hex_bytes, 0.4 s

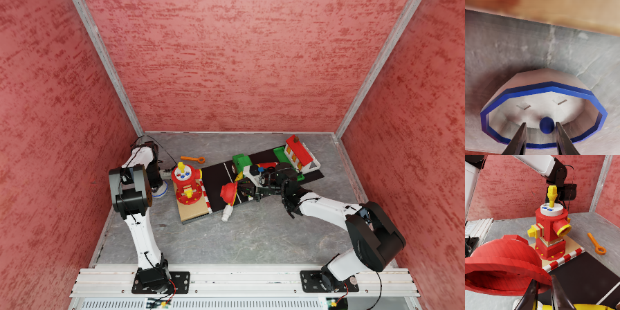R 27 686 409, -97 18 17, 17 0 98, 13. L -358 862 493, -16 98 -13, 50 -3 -86, 29. Camera 886, 1 78 63, 100 -1 0

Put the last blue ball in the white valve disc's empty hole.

800800800800800800FFF7FD80D809800800800AEA
